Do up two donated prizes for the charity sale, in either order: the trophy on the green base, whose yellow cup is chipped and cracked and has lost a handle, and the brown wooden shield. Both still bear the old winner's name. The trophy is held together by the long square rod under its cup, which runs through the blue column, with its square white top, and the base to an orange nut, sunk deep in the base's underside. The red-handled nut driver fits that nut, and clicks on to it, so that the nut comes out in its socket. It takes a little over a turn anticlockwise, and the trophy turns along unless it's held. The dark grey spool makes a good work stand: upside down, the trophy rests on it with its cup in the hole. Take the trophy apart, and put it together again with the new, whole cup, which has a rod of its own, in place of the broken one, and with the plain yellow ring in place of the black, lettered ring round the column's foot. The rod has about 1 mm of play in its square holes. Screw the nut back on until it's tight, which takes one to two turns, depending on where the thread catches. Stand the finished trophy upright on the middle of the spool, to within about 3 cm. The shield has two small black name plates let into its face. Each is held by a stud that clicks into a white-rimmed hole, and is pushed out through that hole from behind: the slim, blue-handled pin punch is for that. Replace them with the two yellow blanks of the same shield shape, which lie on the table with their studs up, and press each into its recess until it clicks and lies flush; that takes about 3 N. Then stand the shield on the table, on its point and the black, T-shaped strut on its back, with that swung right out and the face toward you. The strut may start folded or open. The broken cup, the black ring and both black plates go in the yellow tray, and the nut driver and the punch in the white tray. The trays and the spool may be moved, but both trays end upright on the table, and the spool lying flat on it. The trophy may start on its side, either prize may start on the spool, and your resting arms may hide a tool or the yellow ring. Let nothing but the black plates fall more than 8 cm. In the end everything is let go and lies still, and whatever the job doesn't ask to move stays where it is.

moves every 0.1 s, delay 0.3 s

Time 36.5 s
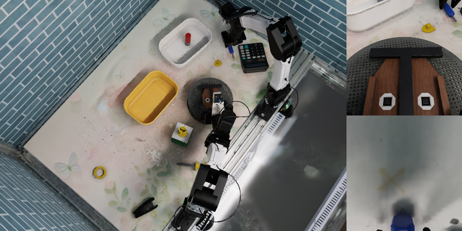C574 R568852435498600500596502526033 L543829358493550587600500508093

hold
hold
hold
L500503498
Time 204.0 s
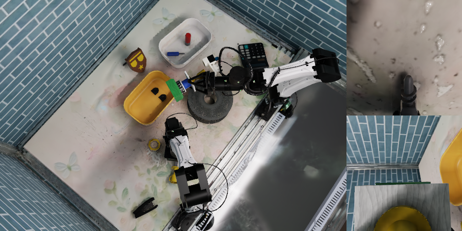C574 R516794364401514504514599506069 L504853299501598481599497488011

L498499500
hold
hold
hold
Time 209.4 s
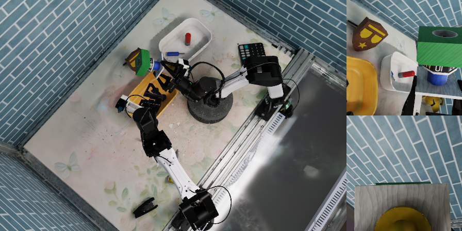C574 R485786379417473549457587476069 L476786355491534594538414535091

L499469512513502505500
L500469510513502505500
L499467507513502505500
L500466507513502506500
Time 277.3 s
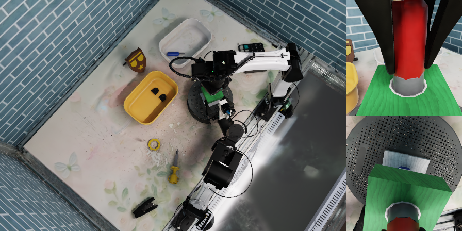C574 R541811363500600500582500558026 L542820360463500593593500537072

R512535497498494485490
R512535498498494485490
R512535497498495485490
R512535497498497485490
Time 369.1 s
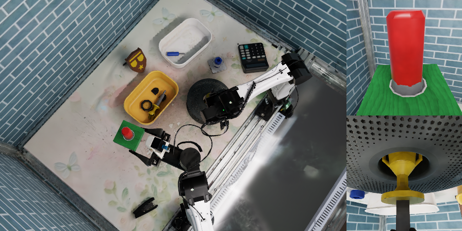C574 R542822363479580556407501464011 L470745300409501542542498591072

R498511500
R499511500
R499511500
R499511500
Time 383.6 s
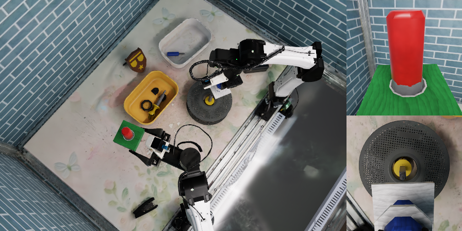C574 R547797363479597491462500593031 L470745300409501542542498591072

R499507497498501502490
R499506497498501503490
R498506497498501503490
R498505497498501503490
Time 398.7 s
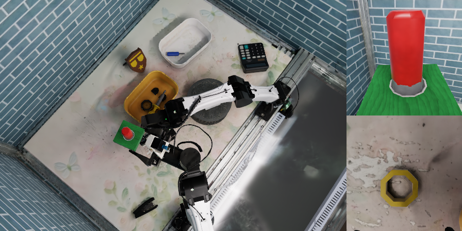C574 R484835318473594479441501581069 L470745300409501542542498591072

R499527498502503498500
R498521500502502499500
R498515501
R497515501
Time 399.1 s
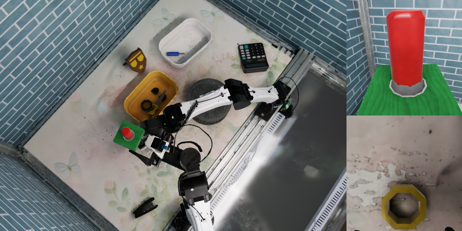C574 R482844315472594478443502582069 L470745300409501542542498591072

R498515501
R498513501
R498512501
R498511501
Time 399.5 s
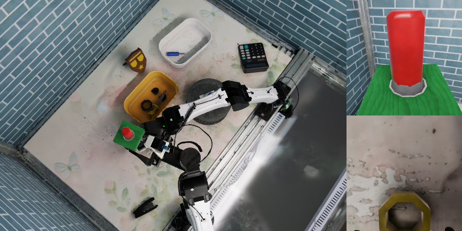C574 R481847314472594478444503583069 L470745300409501542542498591072

R497510501
R497508501
R496507501
R496507501
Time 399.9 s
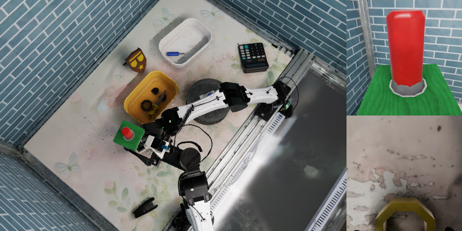C574 R481851314473594479444503583069 L470745300409501542542498591072

R496505501
R497503501
R497501501
R498500502
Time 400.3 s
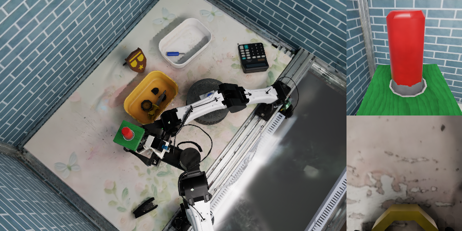C574 R480853314473594479444503583069 L470745300409501542542498591072

R498500502
R499500502
hold
hold
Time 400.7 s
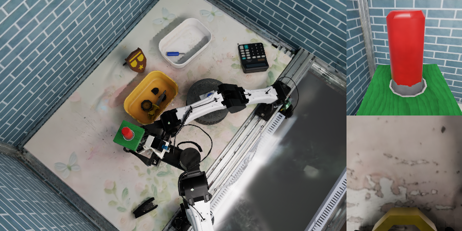C574 R480853314473594479444502583069 L470745300409501542542498591072

hold
hold
R500500500500500500460
R500500500500500500460
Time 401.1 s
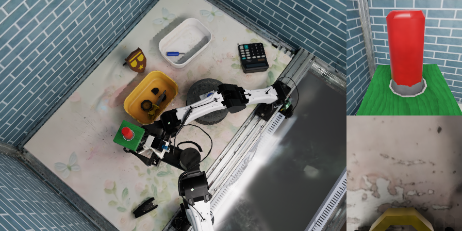C574 R480853314472594480444501583069 L470745300409501542542498591072

R500501500500500500460
R500501500500500500460
R500500500500500500460
R501500500500500500460
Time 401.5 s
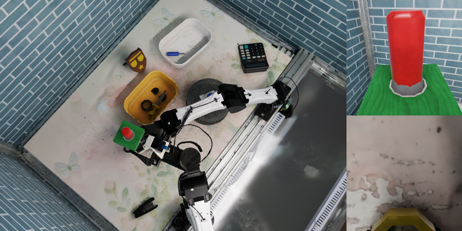C574 R480853314472594480444501583049 L470745300409501542542498591072

hold
hold
hold
hold
hold
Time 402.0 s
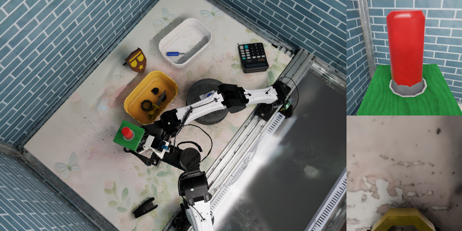C574 R479853314472594480444501583049 L470745300409501542542498591072

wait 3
R504492502501500498490
R507484503501500497490
R510470512
R510456520500501499490
R514441531500503501490
R519426538499503503490
R513436532499502504490
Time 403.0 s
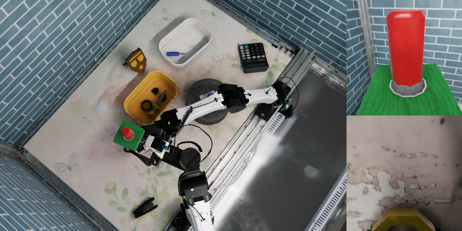C574 R482853315476595482444502583049 L470745300409501542542498591072

R516439532499502504490
R524447533499502502490
R538451537500502499490
R541444539499502500490
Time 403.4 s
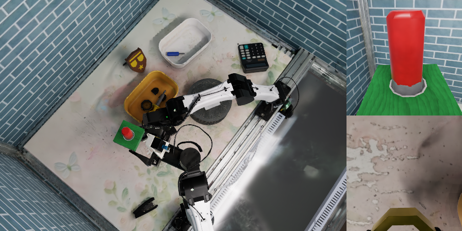C574 R485835326471594482449500586049 L470745300409501542542498591072

R543440540499502502490
R545443540499502502490
R546455533499502501490
R544465526
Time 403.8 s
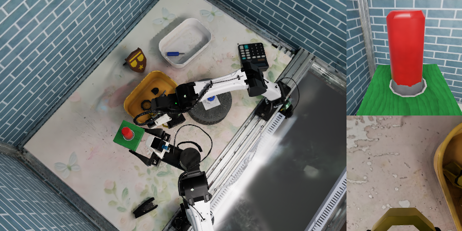C574 R497823337473595485453501588049 L470745300409501542542498591072

R541473522498501500490
R541476521
R542477521498501501490
R542477520499501502490
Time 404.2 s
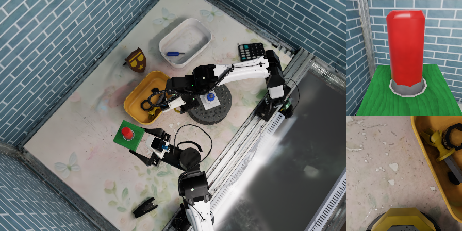C574 R510813347471595486456500590049 L470745300409501542542498591072

R543480518499501502490
R544484517499502502490
R538489515
R538495513498501500490
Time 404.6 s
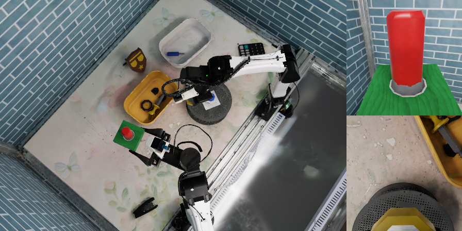C574 R522808354470595487459500591049 L470745300409501542542498591072

R537500511498501500490
R531507508
R521509505499500502490
R508510501499499504490
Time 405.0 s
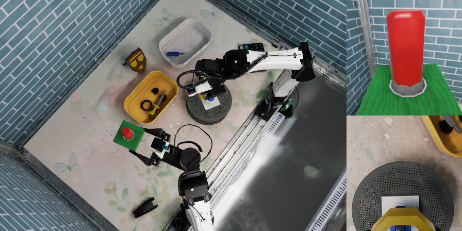C574 R535808359470595488463500593049 L470745300409501542542498591072

R500512500499499504490
R495510500498499505490
R494508500499499505490
R494503500499499505490
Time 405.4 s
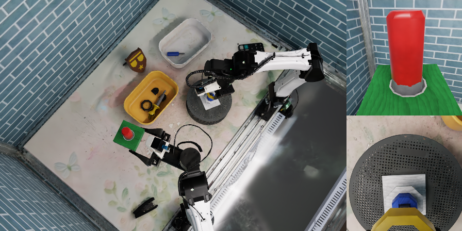C574 R541814360472595488464501593049 L470745300409501542542498591072

R495500500499499505490
R495499500499499505490
R497501500499499504490
R498501500499499503490
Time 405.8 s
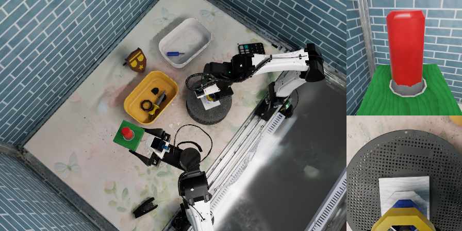C574 R541819360472595488464501593049 L470745300409501542542498591072

R497498500499499503490
R497497500499499503490
R497499501499499503490
R498500501499499503490
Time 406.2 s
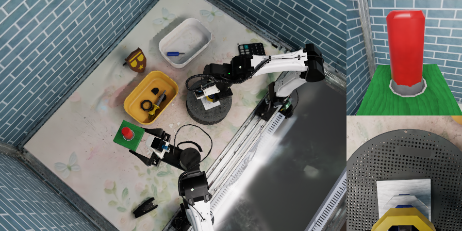C574 R541822360471595488464501593049 L470745300409501542542498591072

R499498500499499503490
R498494500499499503490
R498492500499499503490
R498492501499499503490
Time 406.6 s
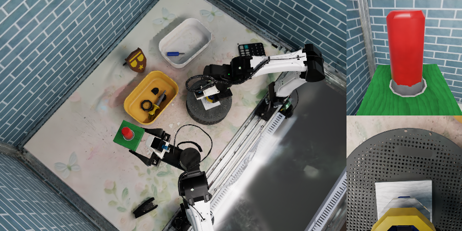C574 R541824360471595488464501593049 L470745300409501542542498591072

R498492500499499503490
R498493500499499503490
R498494499
R498496500
R498497500
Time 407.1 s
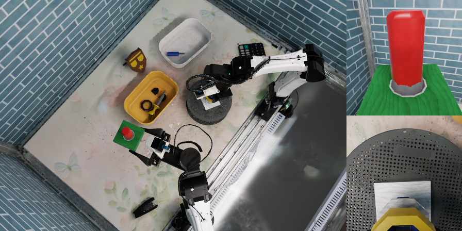C574 R541823360470595488464500593049 L470745300409501542542498591072

R498498500
R498498500
R498498500
R498498500
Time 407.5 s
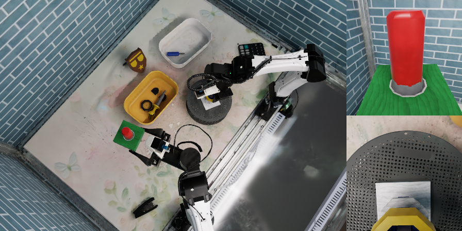C574 R541822360469594487463501593049 L470745300409501542542498591072

R498498500
R498498500
hold
hold
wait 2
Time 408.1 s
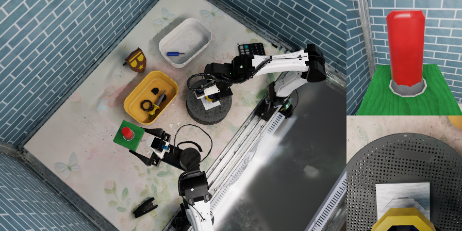C574 R540821360468594487463500593049 L470745300409501542542498591072

R501503500500500499490
R502506500500499498490
R502507500
R502508500
R502510500
R502512500
R503515500
R505518500499500496490
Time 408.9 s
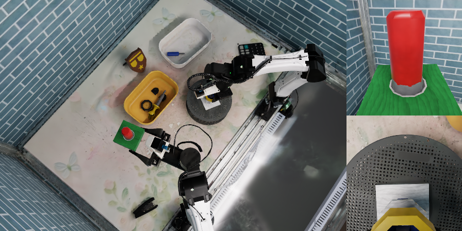C574 R540821360468594487462500593049 L470745300409501542542498591072

R506520500499500496490
R506520500500500496490
R505517500500500496490
R505515500500500496490
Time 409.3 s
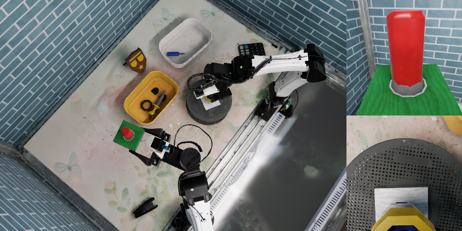C574 R539822360467593487463500593049 L470745300409501542542498591072

R500500500500500500490
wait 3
R500499500
R500497500
R500497500
R501498500
R506501500500500497490
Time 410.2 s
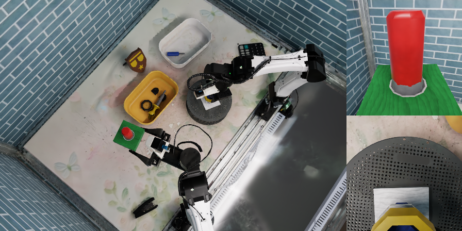C574 R539823360466593487463500593049 L470745300409501542542498591072

R509501500500500495490
R509501500500500495490
R508502500500500496490
R506503500500500497490
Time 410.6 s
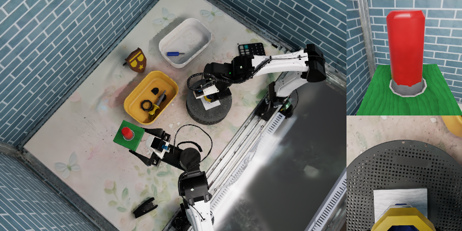C574 R539822360466593487463500593049 L470745300409501542542498591072

R506505500
R505506500
R505507500
R505509500
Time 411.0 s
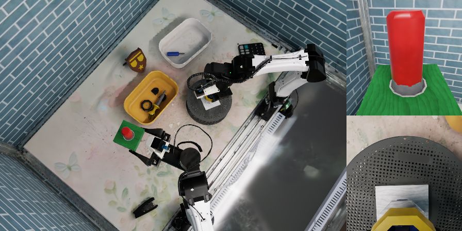C574 R540821360467594487463500593049 L470745300409501542542498591072

R505510500
R505512500
R505515500
R505517500
R505516500
R504516500
R504513500
R504512500
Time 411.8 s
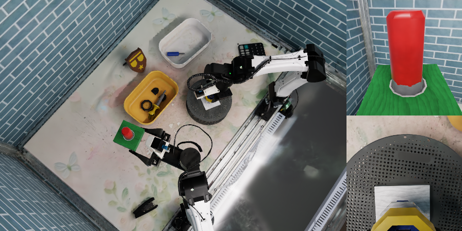C574 R540823360468594487463500593049 L470745300409501542542498591072

R504510500
R505510500
R505510500
R505510500
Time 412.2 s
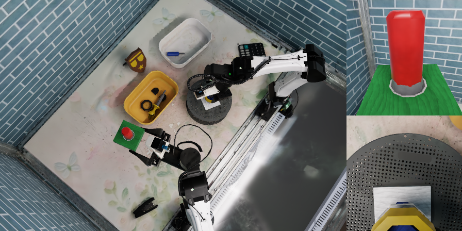C574 R540824360467594487463500593049 L470745300409501542542498591072

R504508500
R502505500
R501503500
R501502500
hold
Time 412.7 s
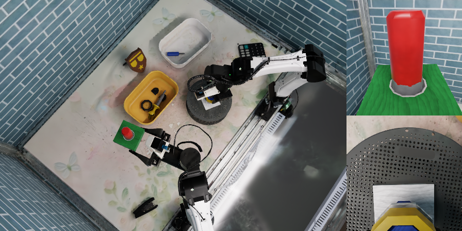C574 R541826360469594487463501593049 L470745300409501542542498591072

hold
hold
R501501500500500499514
R501501500500500499514
R501501500500500499513
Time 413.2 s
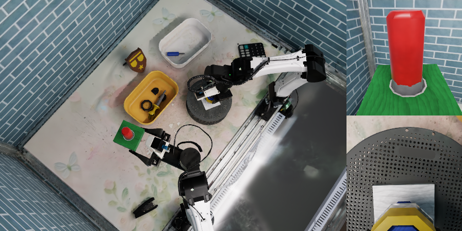C574 R541826360469594487463501593049 L470745300409501542542498591072

hold
hold
hold
hold
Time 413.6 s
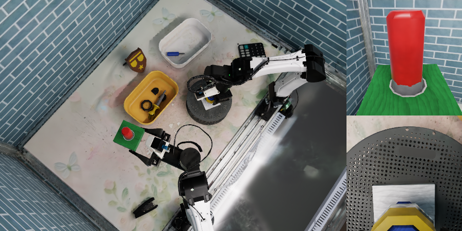C574 R541827360469594487463501593062 L470745300409501542542498591072

hold
R509493501500500497500
R517486502500499495500
R518471503499500496500 L506501497500498499490
R514456503498500501500 L513502493501495498490
R509455505494504502500 L523503502502497498490
R507462507491507501500 L529504509503500498490
R506475506490508498500 L525504510503500499490
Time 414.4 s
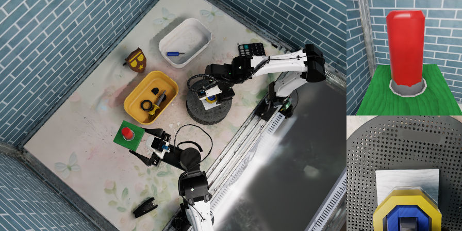C574 R545822361475596486463503593062 L472745301409501542542497591072

R505483504490509497500 L523507516502502499490
R503487503489509497500 L523511521502503499490
R501488505488511497500 L526515527501505499490
R500489503490509498500 L521515523500505499490
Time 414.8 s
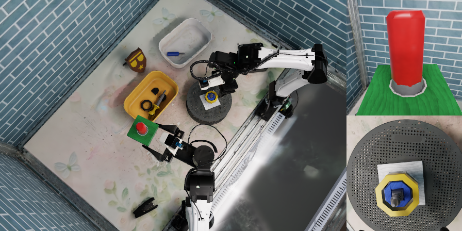C574 R546813364472594482470510595062 L482745305412500547547494588072

R499488502490509498500 L521515523500505500490
R499488503490509498500 L523516523500506500490
R498488506488511498500 L529518527500507500490
R499489504490509499500 L523517523499506500490
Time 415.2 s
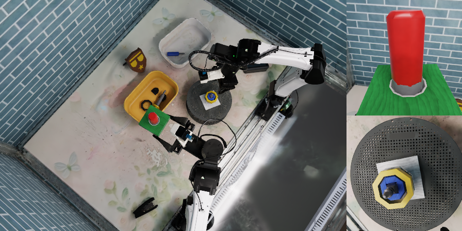C574 R546811367473593476480519596062 L490748314416500554554492584072

R499489502490509499500 L523518521499506500490
R498488502489509499500 L524519521499506500490
R497487505488511499500 L530521525500508500490
R498490504490509499500 L524520521499506501490
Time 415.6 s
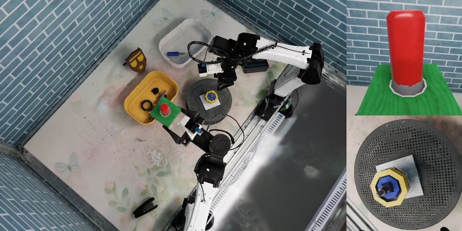C574 R546810370473592472490527596062 L498751321420500560560492579072

R499490502490509499500 L524522519499507501490
R499488502489509499500 L526521519500508501490
R497486505487511499500 L532523523500509501490
R497488503489509499500 L525520519498507501490
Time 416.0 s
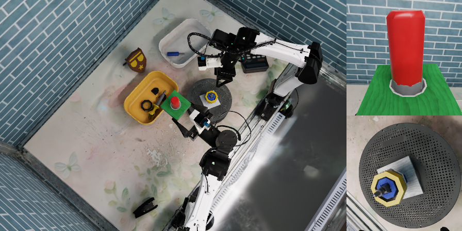C574 R545808372472590466501536593062 L507757328426500567567491574072

R498489502489509499500 L525521518498508502490
R499488503488509499500 L527522517499509502490
R498486506487511500500 L533527520500511502490
R498488504489509500500 L527524518498509502490
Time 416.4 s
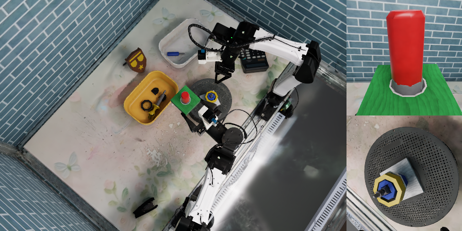C574 R544807375470587462510543590062 L514762334430499572571490569072

R498488502489508500500 L527524517498510502490
R498488502488508500500 L527523516500510501490
R497486505487510500500 L533528518501512501490
R498489503490508500500 L527525515499510502490
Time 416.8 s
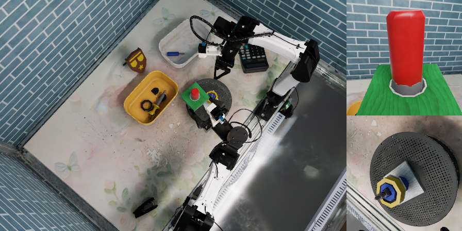C574 R544805378467584457520550584062 L522769339437499577577491563072

R498488501490507501500 L526526514499510503490
R498488501491507501500 L525526513500510502490
R498488503490508501500 L529532515500511503490
R497489502492506501500 L524529512498510503490
